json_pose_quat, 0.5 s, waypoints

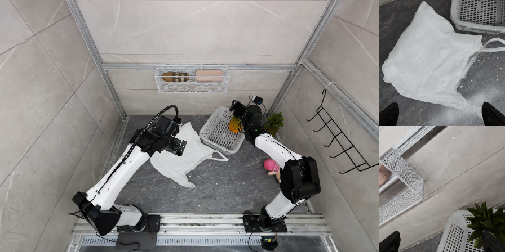R 533 -223 308, 99 0 -15, -8 -83 -55, 92. L 287 135 288, 51 -24 -83, -43 -90 0, 93. Camera -120 68 897, 65 0 -76, 0 -100 1
{"right": {"position": [0.533, -0.223, 0.308], "rotation": [0.190, -0.724, 0.220, -0.625], "gripper": 0.092}, "left": {"position": [0.287, 0.135, 0.288], "rotation": [0.063, 0.932, -0.211, 0.288], "gripper": 0.093}}

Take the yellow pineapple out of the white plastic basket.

{"right": {"position": [0.490, -0.278, 0.238], "rotation": [0.014, -0.814, -0.017, -0.580], "gripper": 0.093}, "left": {"rotation": [0.064, 0.932, -0.211, 0.288]}}
